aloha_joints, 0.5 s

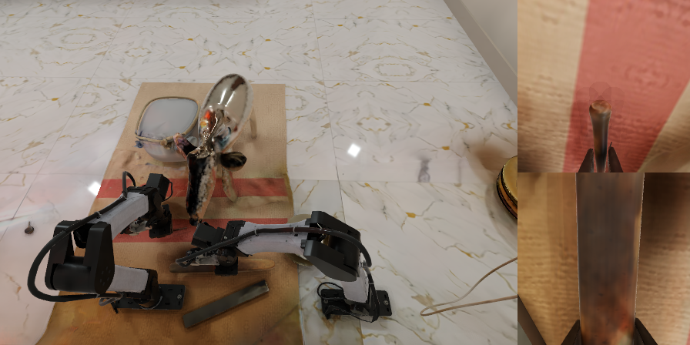R joints 75 113 77 -43 -4 -18, 91 93 47, -2 23 -97, 100 7 0, 38. L joints -3 80 39 -47 -2 -108, 206 298 38, 3 4 -100, 96 26 4, 10. Camera -145 -31 928, 55 2 -83, 3 -100 -1
[-0.059, 1.402, 0.682, -0.826, -0.032, -1.887, 0.11, 1.312, 1.967, 1.352, -0.744, -0.068, -0.316, 0.41]

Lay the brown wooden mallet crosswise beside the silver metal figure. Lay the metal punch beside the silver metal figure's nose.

[-0.078, 1.455, 0.644, -0.792, -0.044, -1.900, 0.00, 1.295, 1.997, 1.310, -0.716, -0.049, -0.322, 0.00]
